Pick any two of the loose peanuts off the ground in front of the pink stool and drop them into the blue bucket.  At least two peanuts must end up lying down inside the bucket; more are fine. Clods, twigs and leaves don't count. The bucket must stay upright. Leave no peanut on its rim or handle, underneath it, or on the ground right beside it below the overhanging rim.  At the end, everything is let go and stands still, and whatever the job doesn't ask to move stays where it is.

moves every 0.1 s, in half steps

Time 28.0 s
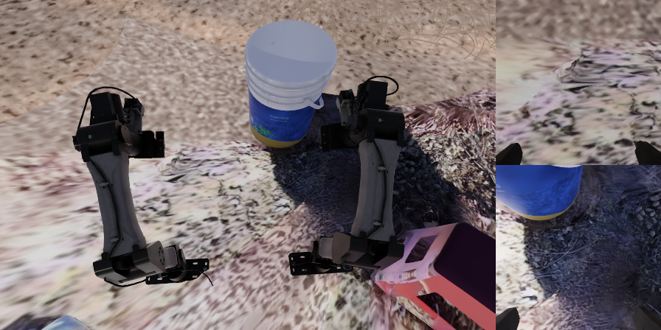C561 R562667363498588548600498509092 L428665357499586551600499503092

R518514514500500502460
R537528530499500504460
R570542538497506506465
R591548544497508506485
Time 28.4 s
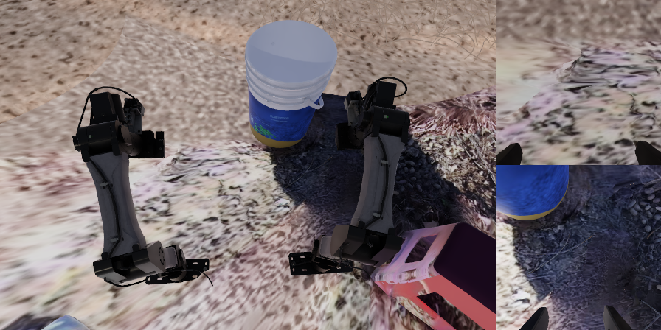C561 R570672366500589545600499503042 L428665357499586551600499503092

R615556549497514506492
R628562553497518506500
R648560557498530500500
R662556558497538493500
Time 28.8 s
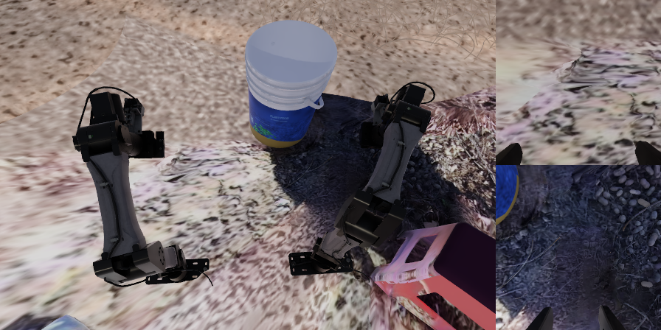C561 R592684372503592538599502486038 L428665357499586551600499503092

R660558557497540493500
R660560557498544491500
R651574551497544495500
R644586546494544497500
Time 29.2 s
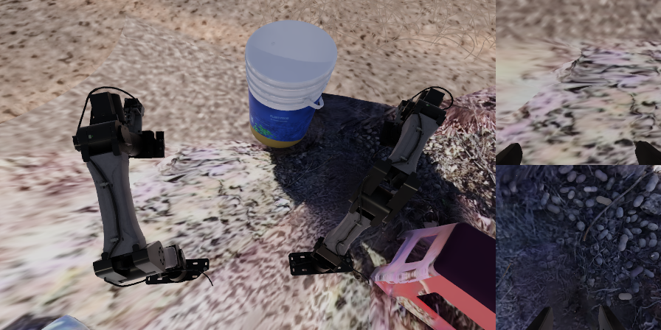C561 R615699380510595531594501467038 L428665357499586551600499503092

R635598540494540499500
R630604535494538499500
R605600524496532499500
R584594516498526498500
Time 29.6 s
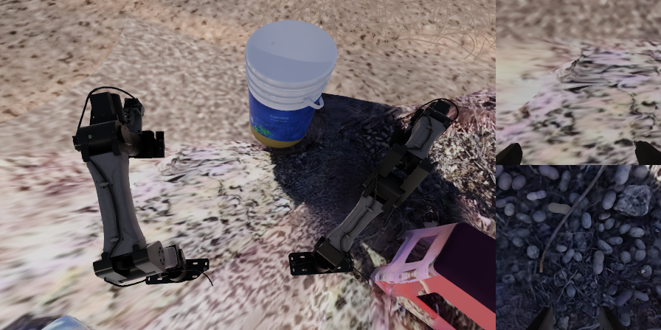C561 R632718384512597523588501452038 L428665357499586551600499503092

R557574509500516498500
R542562506503510496500
R528548501502506498500
R517540497
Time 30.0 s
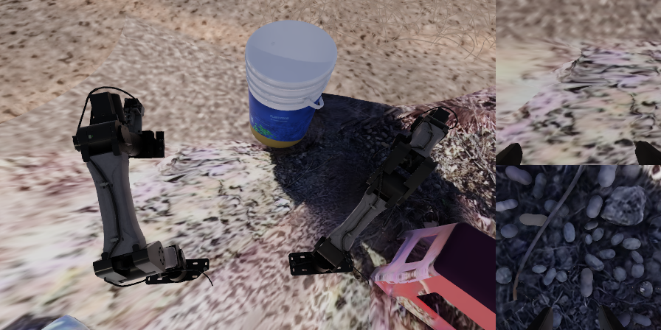C561 R638726385514596524586500448038 L428665357499586551600499503092

R513528498
R509520498
R505520497
R503520494
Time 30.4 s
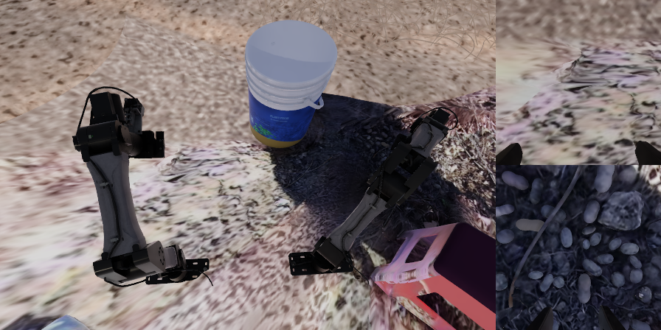C561 R639726385516596525585500448038 L428665357499586551600499503092

R503520493
R502522492
R502522492
R502522492
R502522492
R502520492
R502518492
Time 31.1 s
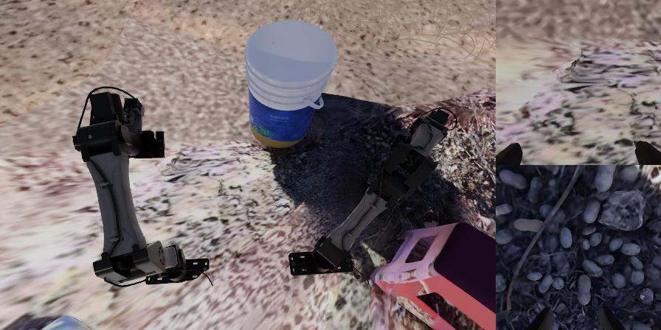C561 R639727385515596525585500448038 L428665357499586551600499503092

R502514492
R502512492
R502512492
R501512494
R501512494
R501512494
R501512494
R501512494
R501510494
R501506494
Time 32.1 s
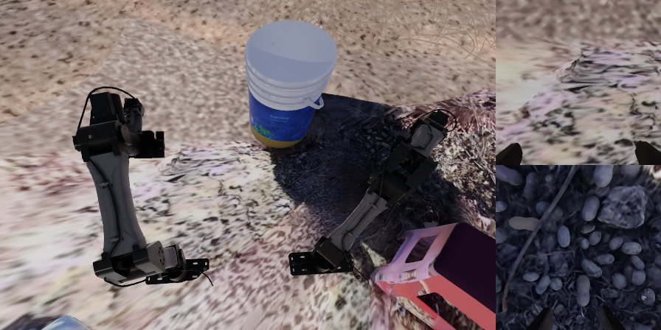C561 R639729385515596524585500447038 L428665357499586551600499503092

R501502496
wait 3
R498512498
R499522494
R502540492502500502500
R503550494
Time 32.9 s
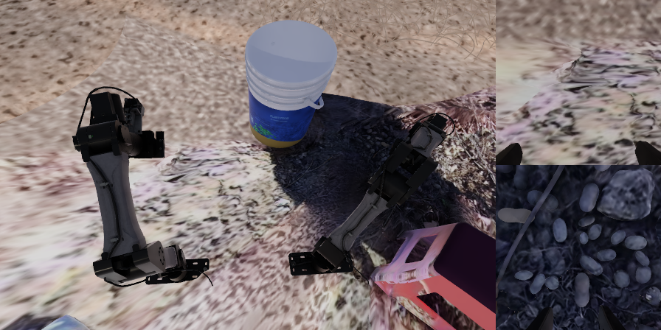C561 R639733383513597522584500446038 L428665357499586551600499503092

R508548500
R507542505504498499500
R506530511507496497500
R506522513507496497500
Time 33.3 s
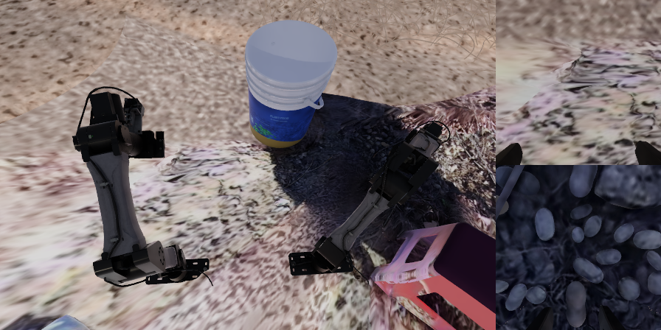C561 R639740381513597521584501446038 L428665357499586551600499503092

R504514511507496497500
R504510511506496499500
R500504508504496499500
R500502508
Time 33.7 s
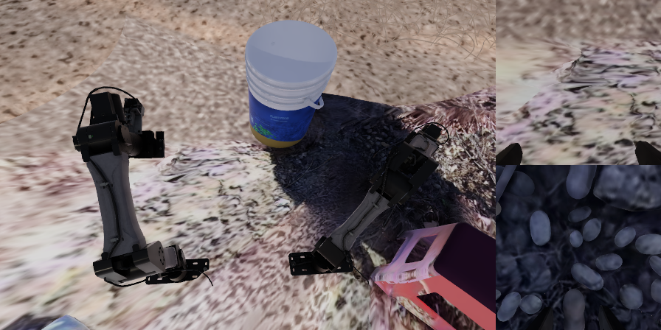C561 R640742382514596522584500445038 L428665357499586551600499503092

R498500508
R498502508
R497502506
R497502506
R497500506
R497500506
R497502506
R497502506
R497502506
R497502506
R497500506
R497502506504496501472
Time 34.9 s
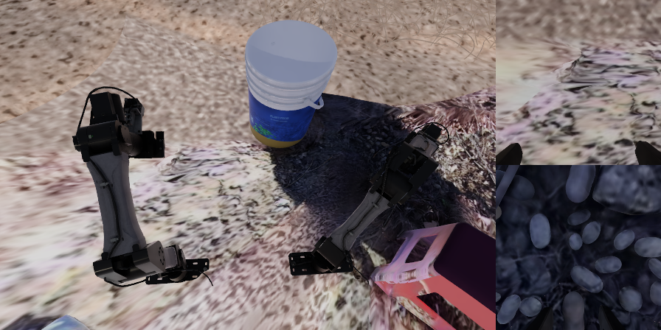C561 R640742382515596523584500445031 L428665357499586551600499503092

R497502506502496500472
R495502503502496502485
R493500503
R493500503
R493500503
R495500503500496502506
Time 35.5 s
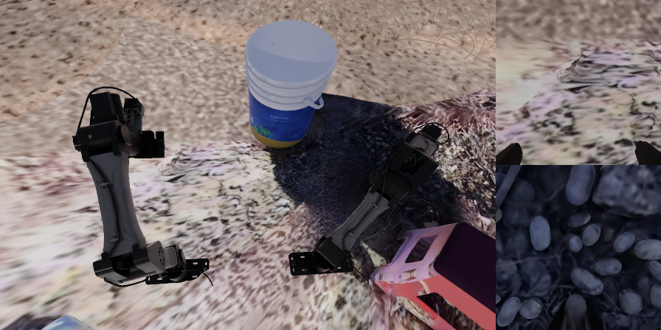C561 R640742383515596524584501446015 L428665357499586551600499503092

R496500501
R496500501
R496500501
R496500501
R496500501
R496500501
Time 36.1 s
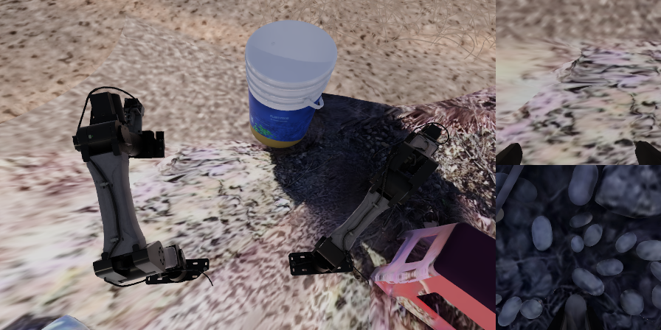C561 R640742383514596524584501446015 L428665357499586551600499503092

hold
hold
R495452503502500500500
R493404505502500498500
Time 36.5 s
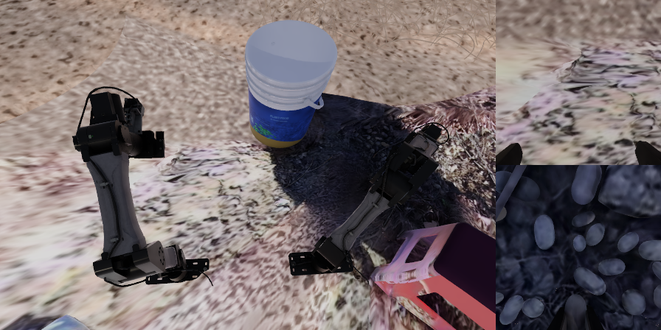C561 R639741382513596523585502447015 L428665357499586551600499503092

R481364515509498498500
R471332523513496496500
R455298522522490492500
R442274526529486489500
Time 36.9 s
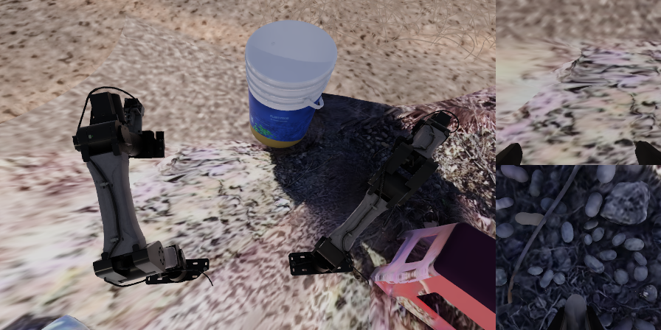C561 R637724385512595527586503449015 L428665357499586551600499503092

R429266521533482488500
R425268518535480488500
R415280516537478489500
R408288515539476489500
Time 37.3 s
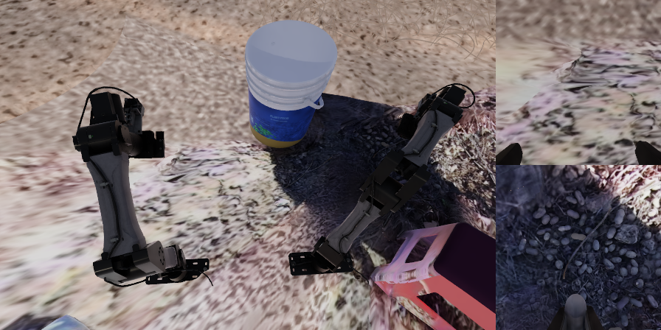C561 R628694389514589543590507458015 L428665357499586551600499503092

R397294515541474490500
R391294516545474488500
R385294517547474489500
R377296515549476489500
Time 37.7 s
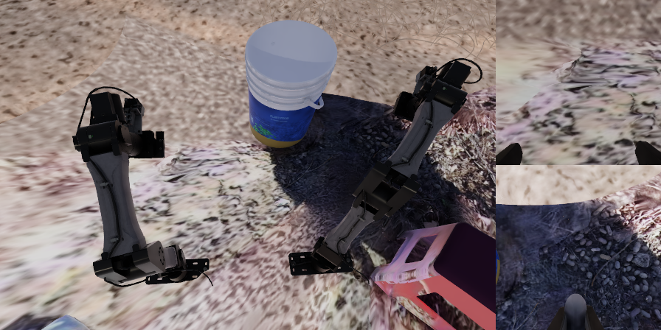C561 R615668393511579560595509472015 L428665357499586551600499503092

R371300516551476489500
R367306513553476490500
R366306517557478489500
R370302522561480487500
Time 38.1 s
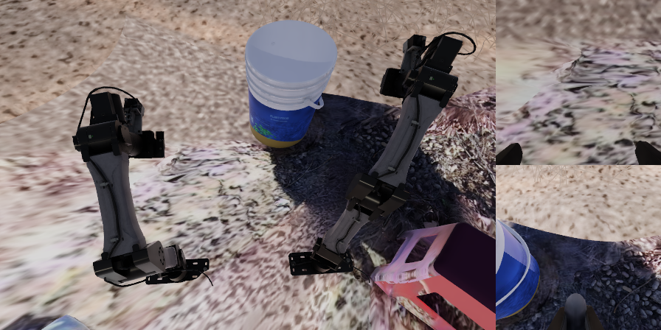C561 R596645399504564576599508488015 L428665357499586551600499503092

R371314534561484487500
R377322546564488486500
R374346553559490491500
R373366557556492494500
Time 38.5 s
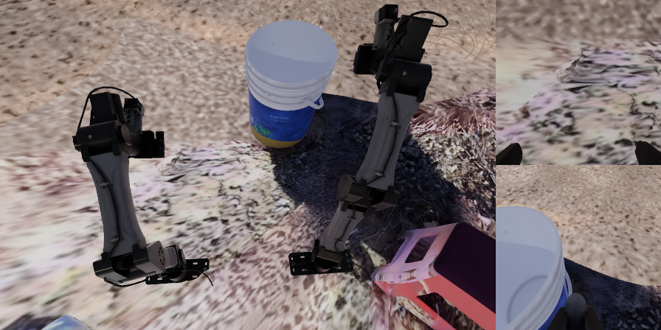C561 R571626407494546589600504505015 L428665357499586551600499503092

R367402564549496499500
R364434574542498502500
R383450567538502503500
R404440555540506506500
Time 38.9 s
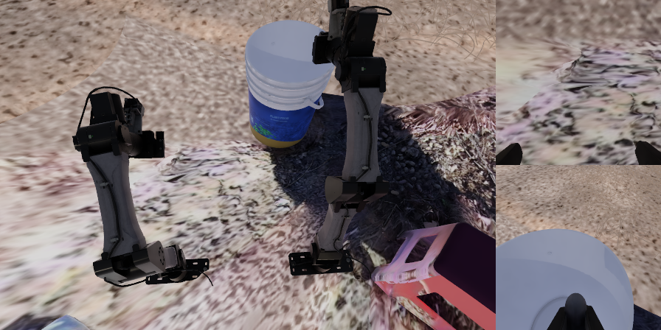C561 R546625417484537592599502516015 L428665357499586551600499503092

R437434541540510506500
R453436534535512507500
R471442525531512508500
R482444517527512509500
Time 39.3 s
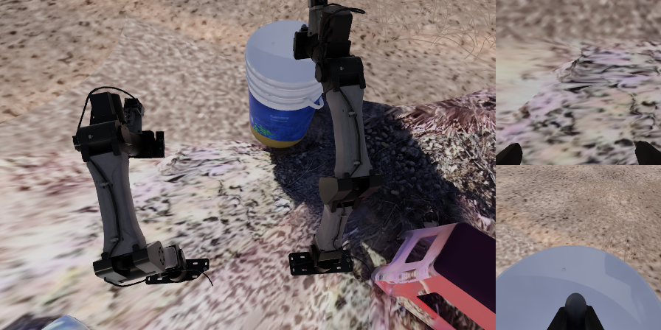C561 R536623422484529594599500517015 L428665357499586551600499503092

R497464514519510506524
R506484511509510504524
R510516512498508500514
R514542513488506498500
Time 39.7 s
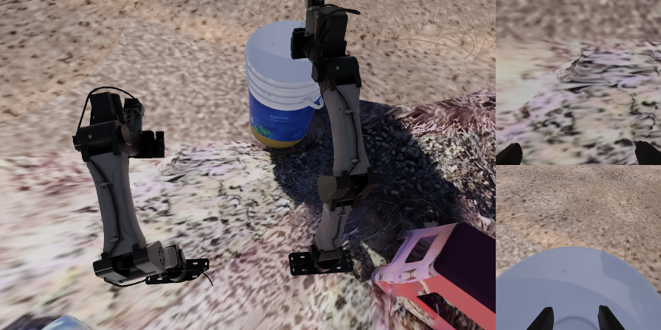C561 R535626424484531594599500516037 L428665357499586551600499503092

R515534507490506498500
R512516502496506499500
R510492500504506501500
R511478498508506502500
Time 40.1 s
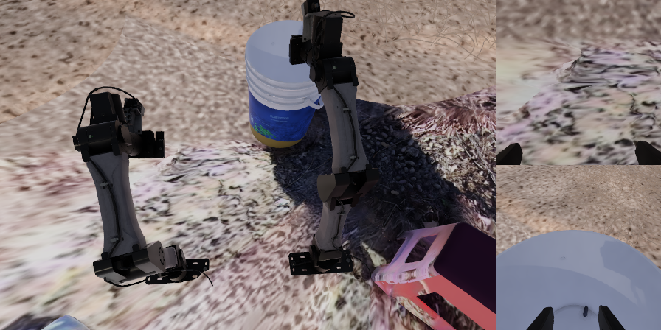C561 R535632425485537592599500516037 L428665357499586551600499503092

R511474498510506502500
R511474498510504502500
R511474498510504502500
R511474498510506500500
R511474498510506500500
R511474498510506500500
R511472498510506502500
R511472498510504502500
R509472498510504502500
R526436472515510507500
R543402445518514512500
